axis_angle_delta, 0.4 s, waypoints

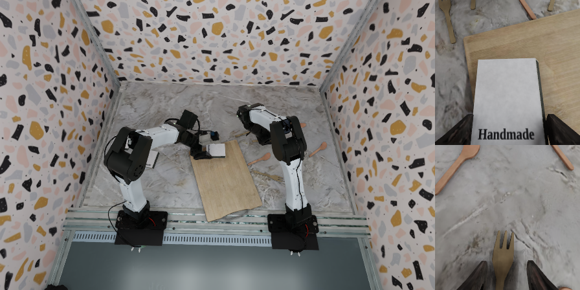R 392 -251 25, 7 -66 -74, -97 -22 10, 44. L 302 42 59, 3 -67 -74, -100 -4 0, 71. Camera -190 14 960, 50 -1 -87, 2 -100 2

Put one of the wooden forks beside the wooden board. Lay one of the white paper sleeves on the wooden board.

right position: -0.3 -0.2 2.2; rotation: 0.29 0.69 0.66 37.6; gripper: 4.4
left position: -0.8 -0.5 -2.4; rotation: -0.59 0.26 -0.76 3.9; gripper: 6.2
